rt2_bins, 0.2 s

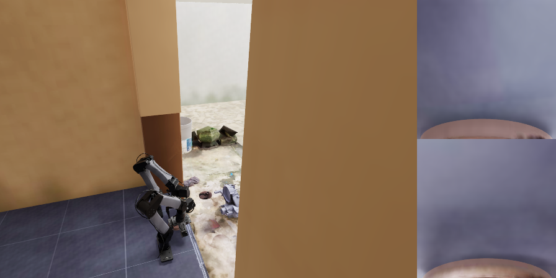R 117 -44 158, -6 34 -94, -99 -13 1, 92. L 118 39 160, -8 -36 -93, 99 -17 -2, 90. Camera -87 -1275 1357, 29 86 -42, 95 -32 0

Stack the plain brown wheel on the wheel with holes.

0 129 120 140 125 130 127 0 130 136 140 133 129 130 0
